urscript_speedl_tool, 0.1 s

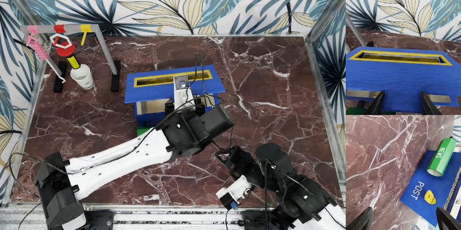R 144 737 159, -60 69 41, -55 -72 41, 90. L 10 630 319, -14 50 85, 99 -2 17, 51. Camera 867, -2 92 40, 100 2 0

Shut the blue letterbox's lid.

speedl(in_tool([0.000, 0.000, 0.000, 0.00, 0.00, 0.00]), a=5) # right
rq_move(13) # right
speedl(in_tool([-0.148, 0.001, 0.067, -0.02, -0.19, 0.06]), a=5) # left
rq_move(127) # left
